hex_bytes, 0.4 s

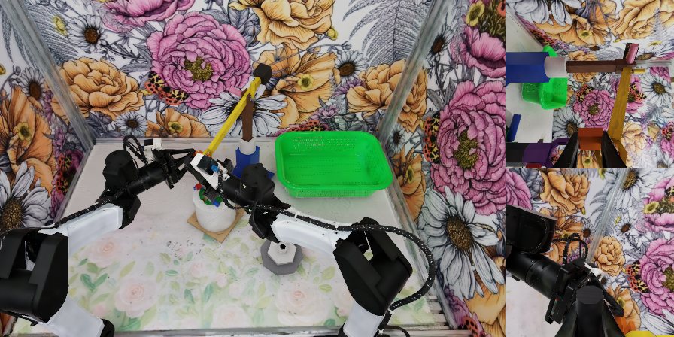R -148 564 492, -86 -12 50, 51 -35 79, 20. L -165 608 564, 80 0 60, 0 -100 -1, 21. Camera 876, 0 76 65, 100 0 0

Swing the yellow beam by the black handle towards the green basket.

8A28038098068068A2FFF7E482B7EE7957F781EFFF
